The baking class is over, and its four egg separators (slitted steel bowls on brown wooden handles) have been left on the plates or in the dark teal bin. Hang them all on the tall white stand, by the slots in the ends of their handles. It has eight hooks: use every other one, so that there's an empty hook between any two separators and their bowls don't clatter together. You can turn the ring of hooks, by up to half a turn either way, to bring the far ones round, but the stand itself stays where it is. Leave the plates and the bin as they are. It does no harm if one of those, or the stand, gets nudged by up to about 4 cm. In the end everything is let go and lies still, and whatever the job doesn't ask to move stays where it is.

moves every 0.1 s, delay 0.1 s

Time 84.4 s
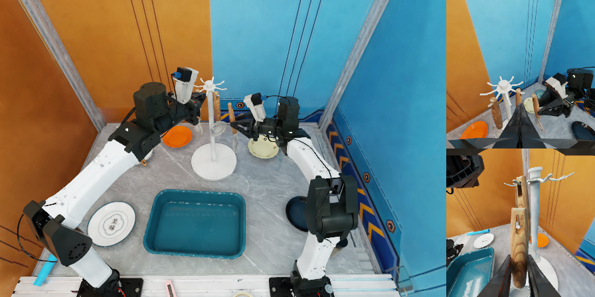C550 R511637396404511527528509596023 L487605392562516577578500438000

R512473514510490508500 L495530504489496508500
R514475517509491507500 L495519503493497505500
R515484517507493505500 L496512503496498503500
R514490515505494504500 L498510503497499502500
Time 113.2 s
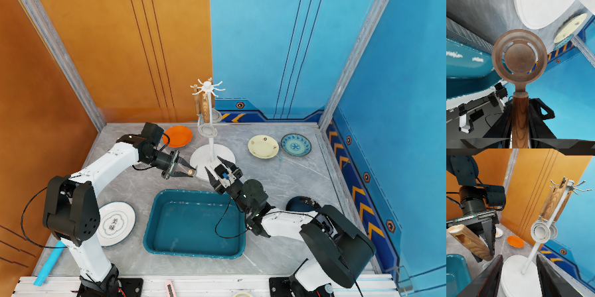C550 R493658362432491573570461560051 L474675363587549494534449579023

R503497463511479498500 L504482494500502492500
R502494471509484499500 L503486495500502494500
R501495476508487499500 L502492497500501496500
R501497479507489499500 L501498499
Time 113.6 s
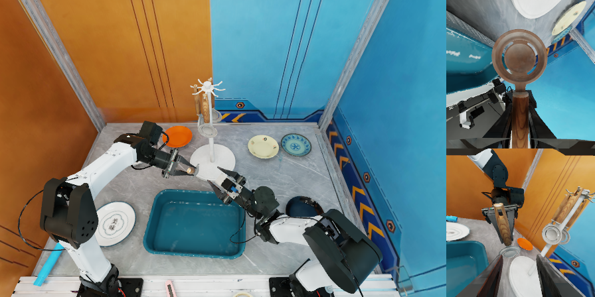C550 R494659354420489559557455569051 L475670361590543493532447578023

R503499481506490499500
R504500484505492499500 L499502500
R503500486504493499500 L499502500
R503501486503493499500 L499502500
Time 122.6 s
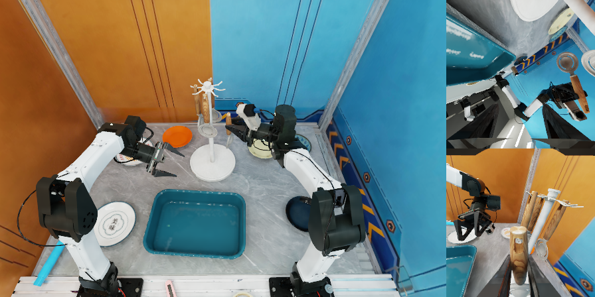C550 R507633393407509536533478592023 L463664362590543492532447578069

R517486522481492501500
R513488519482493501500
R508491515483493502500
R504493510485494502500
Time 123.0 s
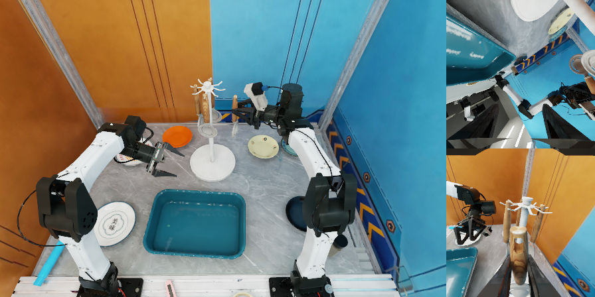C550 R511626403405511531529487595023 L463664362590543492532447578069

R503494507486494502500
R504496505488496501500
R505496504489496501500
R505499500490497501500
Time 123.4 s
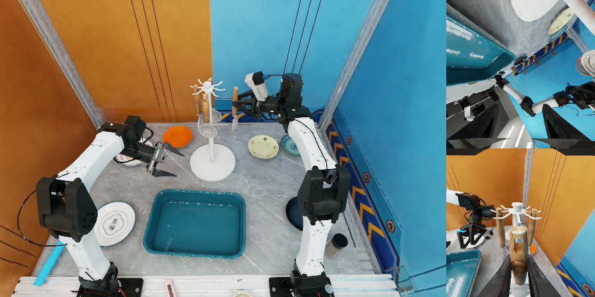C550 R511623407404512527526493596023 L463664362590543492532447578069

R501501498492498501500
R498503496492498500500
R495503497494498500500
R492503498494498500500
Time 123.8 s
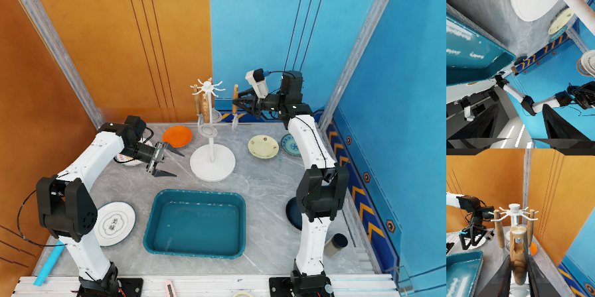C550 R511623408404512526525496597023 L463664362590543492532447578069

R493503498495499500500
R494501497496499500500
R495500497496499500500
R497500498497500500500
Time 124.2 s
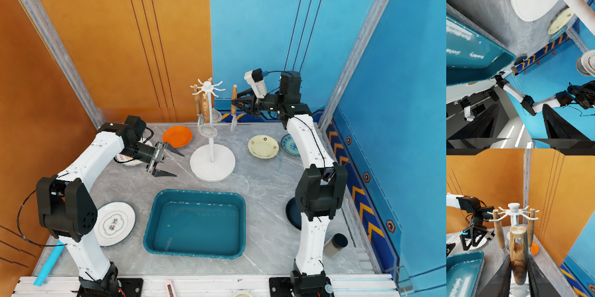C550 R510624408404512525525498597023 L463664362590543492532447578069

R498500498
R498500498
R498500498
R499500498
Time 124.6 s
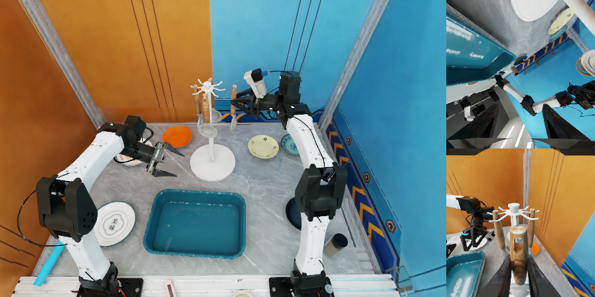C550 R510624408404512525525499597023 L463664362590543492532447578069

hold
hold
R500498499
R500498499
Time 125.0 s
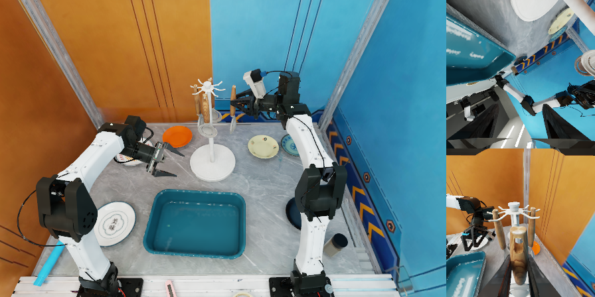C550 R510624408404513525525501597023 L463664362590543492532447578069

R500497499
R500498499
R500498499
R500498499
R500498499
R500498499
R500498499
R500498499
R500498499
R500498499
R500498499
hold
R500498499
hold
R497497500
R494497500
R491496500
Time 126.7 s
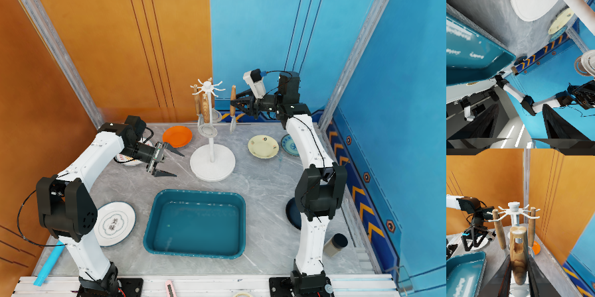C550 R509624407404513525525501597023 L463664362590543492532447578069

R493497501
R494499503
R494500504
R494502505
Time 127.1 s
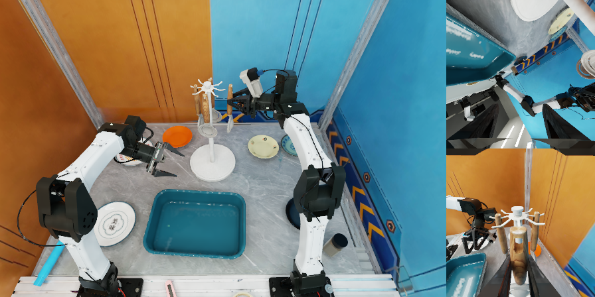C550 R507622407404513524524500597023 L463664362590543492532447578069

R496504505
R498505505
R500506506
R500506506
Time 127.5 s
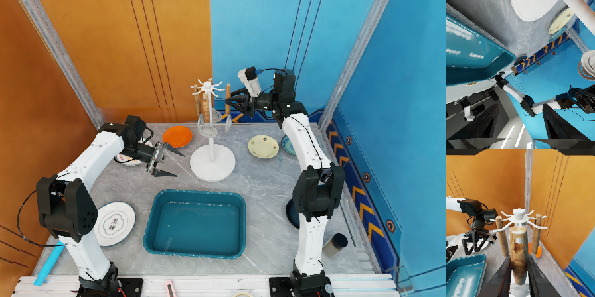C550 R505622407404513524524500597023 L463664362590543492532447578069

R500506506
R500506505
R500506505
R500505504
R500505503
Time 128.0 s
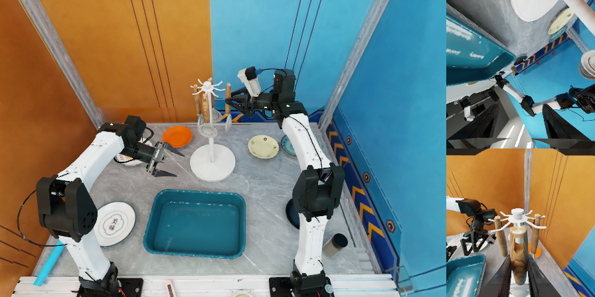C550 R505622407404513525525500597023 L463664362590543492532447578069

R500503502
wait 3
R498499499
R495499498500499500500
R495500498
R492500497500498500500
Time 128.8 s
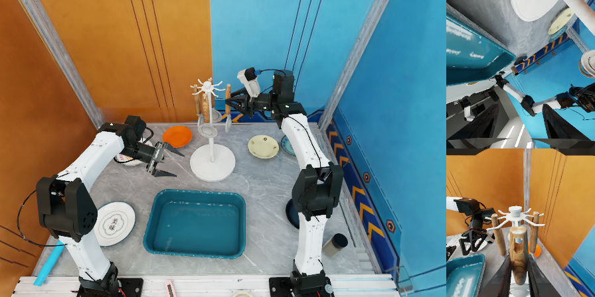C550 R505623408404513524525500597023 L463664362590543492532447578069

R491500496
R493500497
R496500498
R498501499
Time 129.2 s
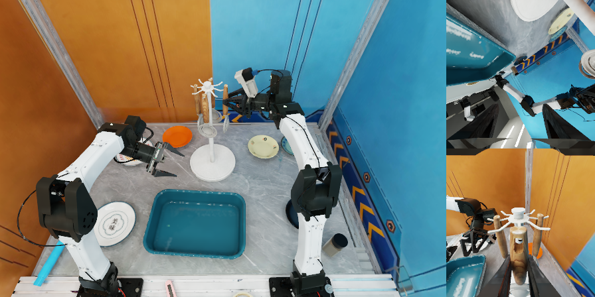C550 R503623407404513523524500597023 L463664362590543492532447578069

hold
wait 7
R496501501
R494502503
R491506504
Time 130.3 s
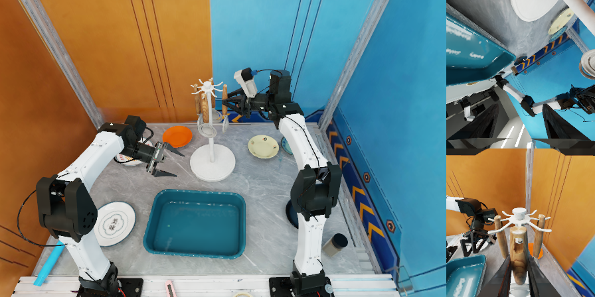C550 R502623407403513523523501597023 L463664362590543492532447578069

R489508505
R492507504
R496507503
R500507503500501500516
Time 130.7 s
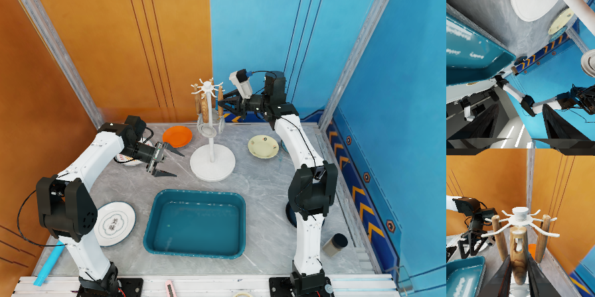C550 R499624407403512522523500597023 L463664362590543492532447578069

R501507503499501500516
R502506502499501500511
R501506502
R502507502
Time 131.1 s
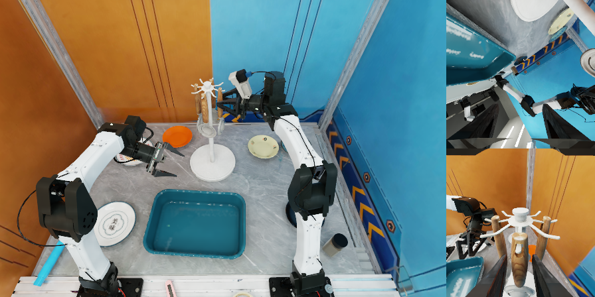C550 R498625408403512523523498597038 L463664362590543492532447578069

R502507501
R503506501
R503504500
R510500498
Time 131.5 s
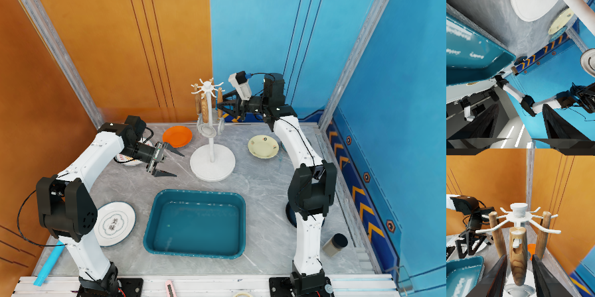C550 R498627408403512523523500597038 L463664362590543492532447578069

R517499496
R528497493500500500530
R538491490502500500530
R538484486504499500517
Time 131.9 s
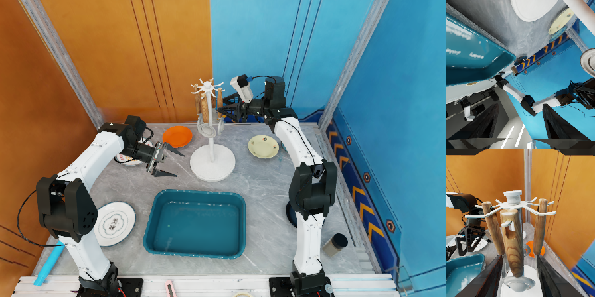C550 R504632410404514524525505597067 L463664362590543492532447578069

R533480482505498500500
R524479479505496501500
R519482479504496501500
R518485481502496501500
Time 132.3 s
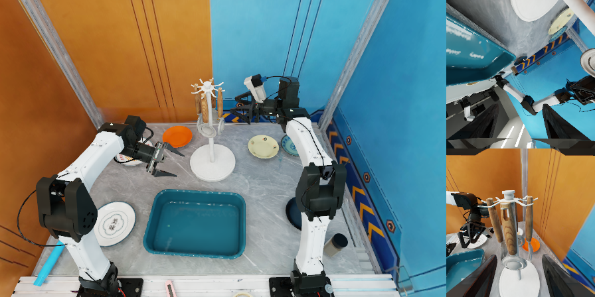C550 R512630408404513525526502597069 L463664362590543492532447578069

R517486484502497500500
R515486484502497500500
R513485484503497500500
R512483484503497501500
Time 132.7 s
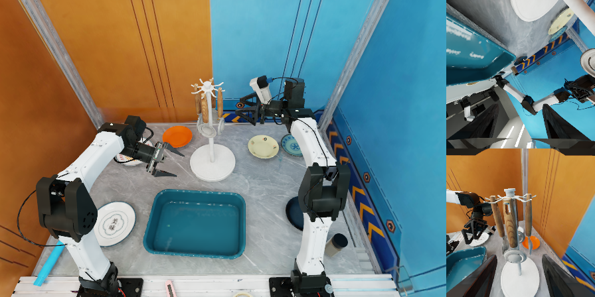C550 R516631408404514524525504597069 L463664362590543492532447578069

R513482484503497501500
R511481484503498501500
R509482485503498501500
R506482485503498501500
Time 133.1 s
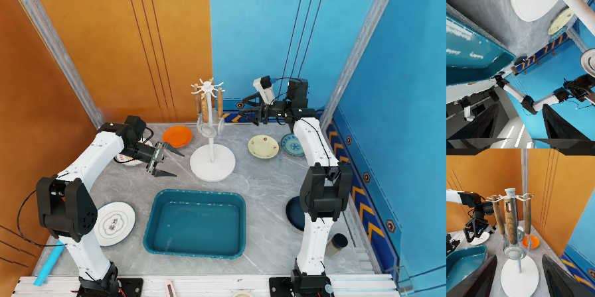C550 R518630407404514525525503597069 L463664362590543492532447578069

R504484486503497500500
R504485487503497500500
R505485487503498501500
R504483489503498501500
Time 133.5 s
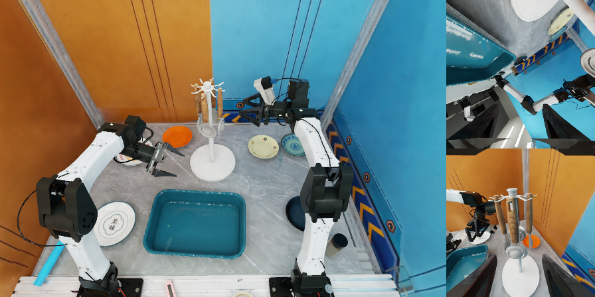C550 R519630406404514523524504597069 L463664362590543492532447578069

R503484491503499501500
R500492495
hold
R500504503
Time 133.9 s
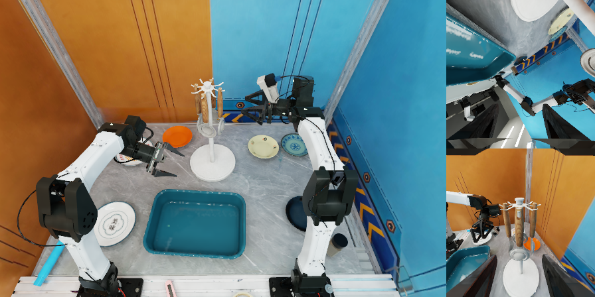C550 R520625403403512523523500597069 L463664362590543492532447578069

R500504503
R500504503
R500504503
R500504503
R500504503
R500504503
R500504503
R500504503
R500504503
R500503503
R500503503
R500503502
R500502502
hold
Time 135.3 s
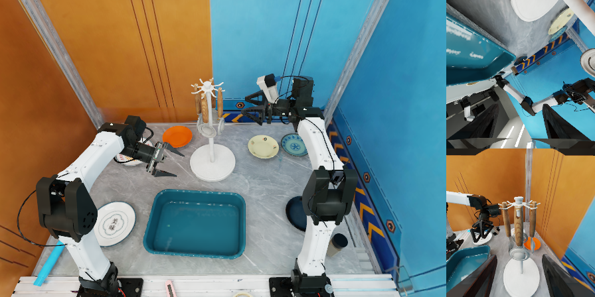C550 R520626403403512522523501597069 L463664362590543492532447578069

hold
hold
hold
hold
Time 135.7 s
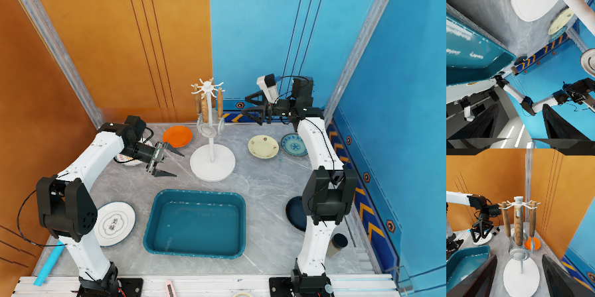C550 R520626403403512523523501597069 L463664362590543492532447578069

hold
hold
hold
hold
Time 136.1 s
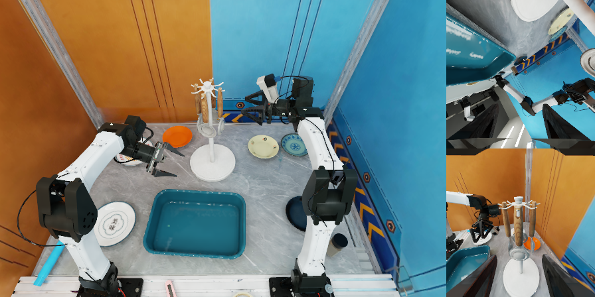C550 R520626403403512523523501597069 L463664362590543492532447578069

hold
hold
hold
hold
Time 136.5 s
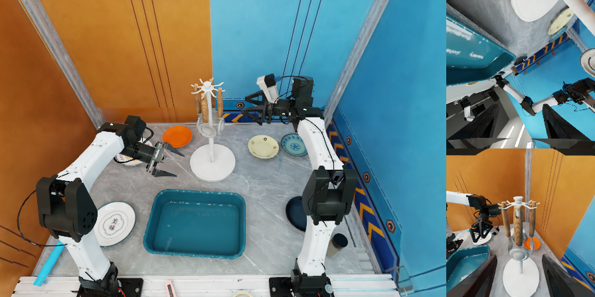C550 R520626404403512523523501597069 L463664362590543492532447578069

done
